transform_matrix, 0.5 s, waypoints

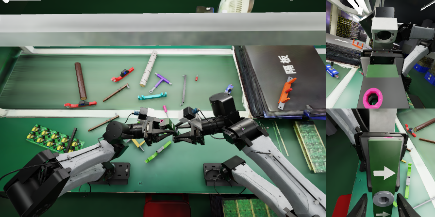R 134 -39 227, -9 91 -41, 96 -3 -27, 45. L 142 -15 248, 3 -99 16, -95 2 30, 27. Camera 3 5 773, 38 2 -92, 1 -100 -2
right matrix: 0.262 0.961 -0.086 0.134 0.422 -0.034 0.906 -0.039 0.868 -0.273 -0.414 0.227; gripper: 0.045
left matrix: 0.297 -0.954 0.032 0.142 0.161 0.017 -0.987 -0.015 0.941 0.298 0.158 0.248; gripper: 0.027

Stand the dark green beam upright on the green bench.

right gripper: 0.000
left matrix: 0.294 -0.956 0.010 0.137 0.155 0.037 -0.987 -0.014 0.943 0.291 0.159 0.249; gripper: 0.038
